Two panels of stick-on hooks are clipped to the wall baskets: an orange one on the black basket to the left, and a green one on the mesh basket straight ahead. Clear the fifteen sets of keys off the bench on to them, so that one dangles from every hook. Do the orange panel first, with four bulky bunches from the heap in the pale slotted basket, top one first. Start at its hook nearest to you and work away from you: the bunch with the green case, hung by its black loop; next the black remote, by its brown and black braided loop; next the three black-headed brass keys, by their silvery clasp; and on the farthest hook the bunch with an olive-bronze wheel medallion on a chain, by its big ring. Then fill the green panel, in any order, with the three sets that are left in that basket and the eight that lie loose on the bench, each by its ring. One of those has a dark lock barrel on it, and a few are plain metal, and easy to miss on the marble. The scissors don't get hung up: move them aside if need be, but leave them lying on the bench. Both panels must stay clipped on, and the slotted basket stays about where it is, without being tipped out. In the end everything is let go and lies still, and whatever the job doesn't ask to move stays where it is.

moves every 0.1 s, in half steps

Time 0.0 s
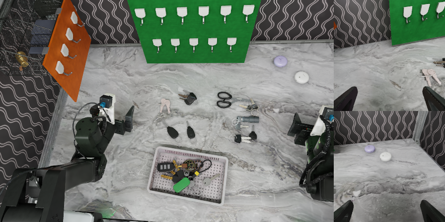C562 R590698338522533592597505475091 L437689354524528593596507473090

L544494465486514499500
L588490428474526500500
L624482398464538500500
L631492386456540503500
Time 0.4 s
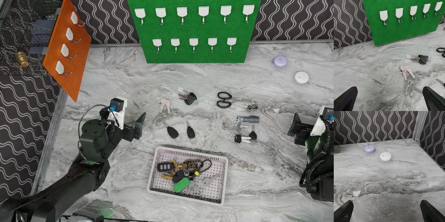C562 R590698338522533592597505475091 L452684344538534586591504458090

L623522384447536511500
L619534384443534518500
L613538383447532523460
L607534385452528527460
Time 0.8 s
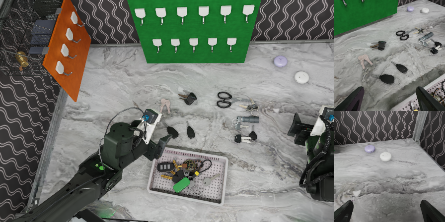C562 R590698338522533592597505475091 L473685328554553566578498438072

L603532387460528531460
L604534393464526532470
L594540402468524534479
L585540413472520534494
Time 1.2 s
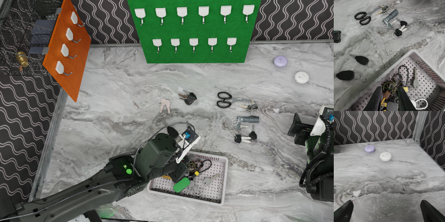C562 R590698338522533592597505475091 L497691307556573539561495421022

L547542445480510529500
L514544473486500525500
L490546493489494523500
L486546501491494521500
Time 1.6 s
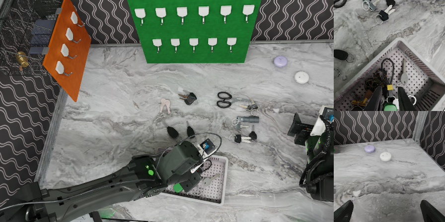C562 R590698338522533592597505475091 L501699301547583530558496419022

L490542503493496516500
L492540502493496516500
L494524504497496510500
L496510504498496506500
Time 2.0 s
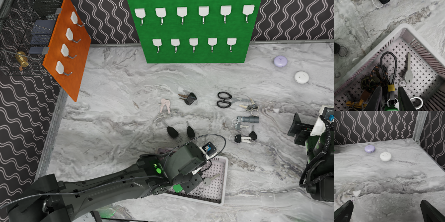C562 R590698338522533592597505475091 L500705300541587527559497419022

L498498506
L498496506
L498496506
L498496506
L498496506
L500496504
L500496502
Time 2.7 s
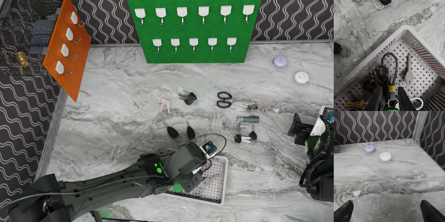C562 R590698338522533592597505475091 L500705301541587528560497420022

hold
L496502500
L496502500
L498508498498496504500
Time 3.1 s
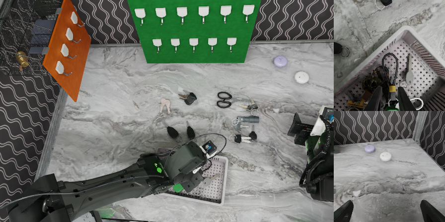C562 R590698338522533592597505475091 L500705301541587528560498420022

L498512494498492506500
L498518492496488506500
L497518488496488506500
L498514492496490506500
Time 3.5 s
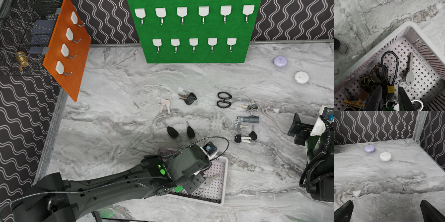C562 R590698338522533592597505475091 L500707300538588528563498423022

L496516494496492506500
L494516494496492506500
L494520492496494506500
L494520492497496508500
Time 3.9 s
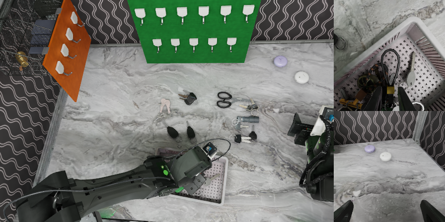C562 R590698338522533592597505475091 L499709300534589528567498425022

L492522495497498508500
L492522495497500508500
L494514494498500506500
L496510496
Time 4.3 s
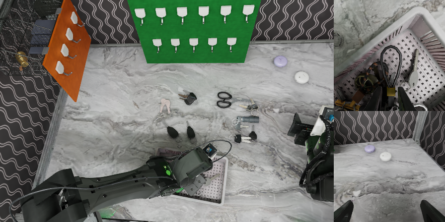C562 R590698338522533592597505475091 L499712299532591527567499426022

L496506496
L496506496
L498504496
L498504496
L498504496
L496504496
L498504496
L498504496
L498504496
L498504496
L496504496
L496502498
L496502498
L496502498
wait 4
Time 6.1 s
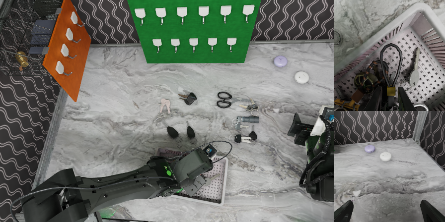C562 R590698338522533592597505475091 L498712299531591527567500426022

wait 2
L500500500500500500495
L500500500500500500495
L500500500500500500494
L500500500500500500494
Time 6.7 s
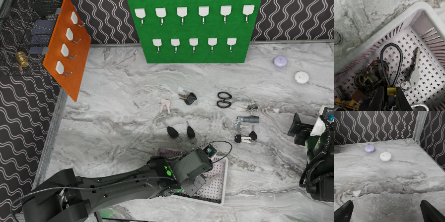C562 R590698338522533592597505475091 L498712299531591527567500426016

L500500500500500500495
L500500500500500500495
L500500500500500500495
L500500500500500500495
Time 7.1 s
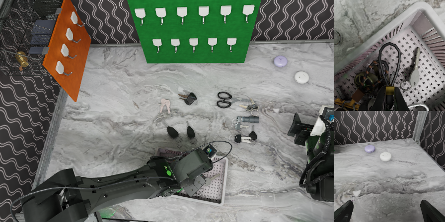C562 R590698338522533592597505475091 L498712299531591527567500426011

L500500500500500500495
L500500500500500500507
L508466501505500490500
L514432503511500479500
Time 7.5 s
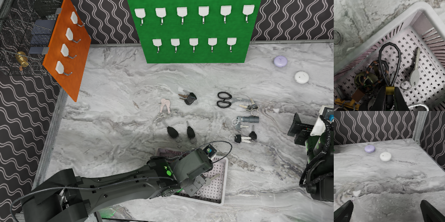C562 R590698338522533592597505475091 L498712299531591527567500426011

L516402505514500469500
L518382507518500463500
L512392503516500467500
L508410501514500471500
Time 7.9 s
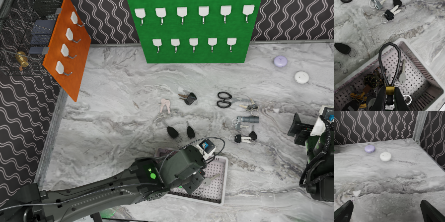C562 R590698338522533592597505475091 L501696300545583534567495425011

L504444500509500481500
L502468500505500490500
L502486500502500494500
L502490500
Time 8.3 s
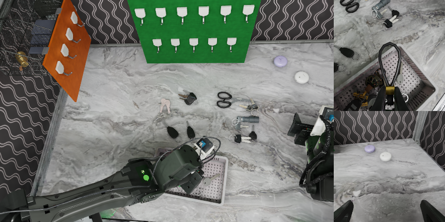C562 R590698338522533592597505475091 L501691300549579537566494425011

L504488500
L504488500502500494500
L504488502502500494500
L504488502502500494500
L504488502502500494500
L504488502502500494500
L504488502504500494500
L504488502502500494500
L504488502502500494500
L504490502502500494500
L504490502
L504490500
L504490502
L504490502
L504490502
L504490502
L504490500
L504490500
L504494500
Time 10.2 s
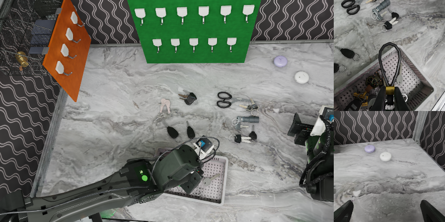C562 R590698338522533592597505475091 L501690300550578537566493426011

hold
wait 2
L476478528516482497500
L447458557532462496500
L423442581546444495500
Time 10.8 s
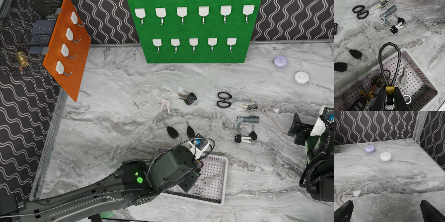C562 R590698338522533592597505475091 L498686303548574547572497431011

L412436596552434497500
L404440602552428499500
L398442607552424501500
L396442605552422501500
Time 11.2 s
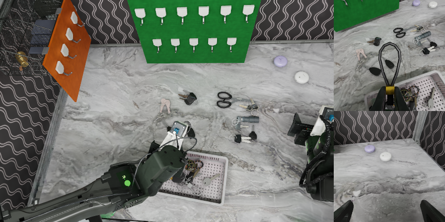C562 R590698338522533592597505475091 L485677317530558576590509457011

L396438603552420499500
L394438599552418499500
L394444595550418499500
L395452591546418501500
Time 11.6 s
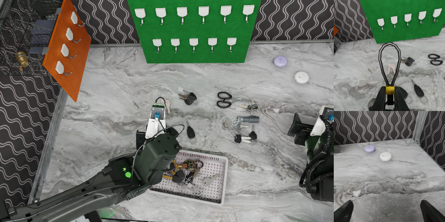C562 R590698338522533592597505475091 L471668331499537593599513496011

L395452587546418499500
L397448585546416497500
L401440582546416495500
L405436580546416493500
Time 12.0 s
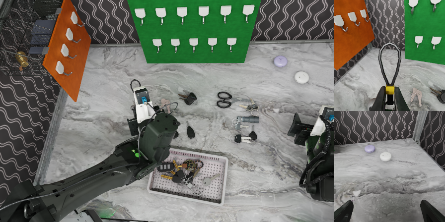C562 R590698338522533592597505475091 L458665343467521592594512532011

L404440574546418493500
L404452566542420495500
L404462560536424496500
L404478540526442498500
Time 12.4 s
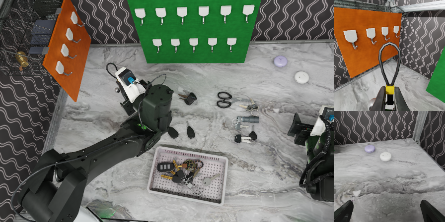C562 R590698338522533592597505475091 L442657357431504572572495569011

L405494524516458501500
L410512506506476502500
L418530503498486504500
L436542502492494506500
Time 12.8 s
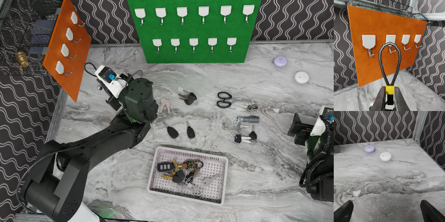C562 R590698338522533592597505475091 L427657358421500561561488579011

L450540507492500506500
L475530510494504504500
L489522511492504504500
L499520510490504505500
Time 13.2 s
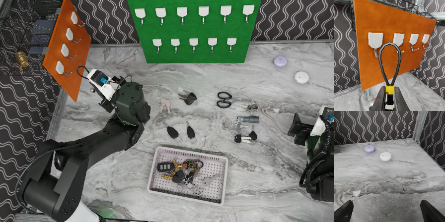C562 R590698338522533592597505475091 L423659358420499560560486579011

L499522508488504507500
L499522508488502507500
L498522506488502507500
L498522506488502507500
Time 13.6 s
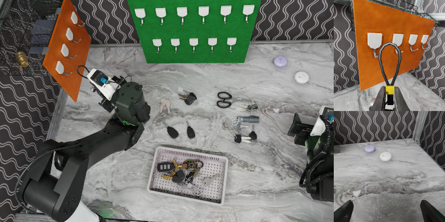C562 R590698338522533592597505475091 L423658358421499561560486579011

L496524506486502507500
L496524506486502507500
L496524506486502507500
L496524506486500507500
L496524506486500507500
L496524506486500507500
L496524506486502507500
L498524506486502507500
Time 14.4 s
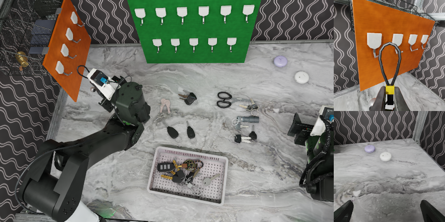C562 R590698338522533592597505475091 L423658358421499561560486578011

L498522506488500507500
L498522504488500507500
L498522504488500507500
L498520504490500507500
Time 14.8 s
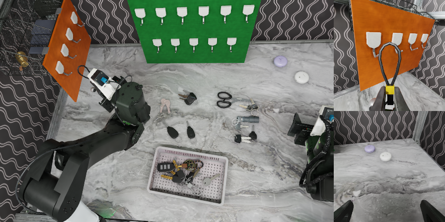C562 R590698338522533592597505475091 L423659359421499561561487578011

L498520504490502507500
L498520504490502505500
L498518504490500505500
L498518504490500505500
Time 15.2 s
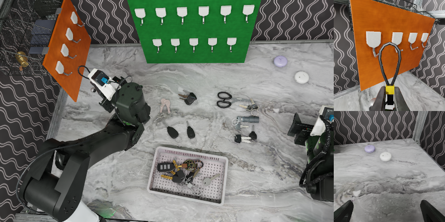C562 R590698338522533592597505475091 L423659359421499561561488579011

L498516504492500504500
L498516504492502504500
L498516504492502504500
L498516504492500504500
L498516504492500504500
L498516504492500504500
L498516504492500504500
L498516504492502504500
L498516506492502504500
L498516506492502504500
L498516504492500504500
L498516504490500505500
L498516504490500505500
L488518507490498505500
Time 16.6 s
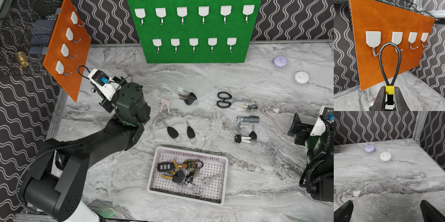C562 R590698338522533592597505475091 L423659359421499561561488579011

L481520509490496505500
L475522512490494505500
L477522513490494505500
L481520513490494505500
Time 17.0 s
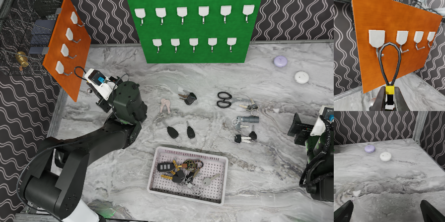C562 R590698338522533592597505475091 L419661359419499558558490581011

L483516515492496504500
L485514515494496502500
L483512515494496502500
L489508515496496502500
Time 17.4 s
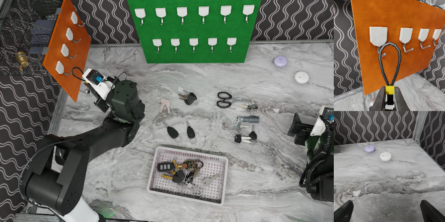C562 R590698338522533592597505475091 L416662360417500556556491582011

L493508512
L499508512
L499506510
L499504510
L499504510
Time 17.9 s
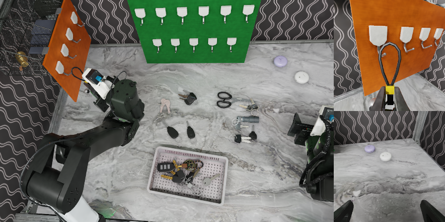C562 R590698338522533592597505475091 L416663360417500556555492583011

L499504510
L498504506
L500502504
hold
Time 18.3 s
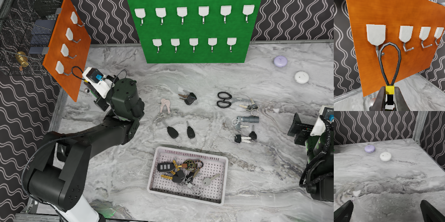C562 R590698338522533592597505475091 L416663361417500555555493583011

hold
L494502500
L488504501498498500500
L484504499498496500500
L486504499
L488506499496496500500
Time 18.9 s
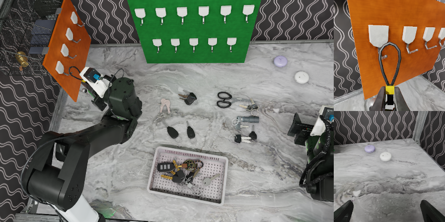C562 R590698338522533592597505475091 L414663361416500554554493584011

L486508499
L484508499496496502500
L486508499
L492512499496498500500
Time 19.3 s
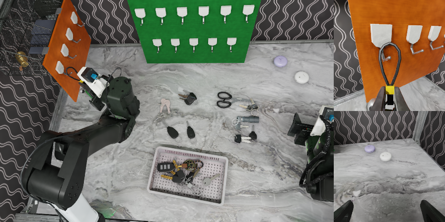C562 R590698338522533592597505475091 L411664361415500552552494585011

L494516496494498502500
L496520496494498502500
L494524496492498502500
L494526494492498502500
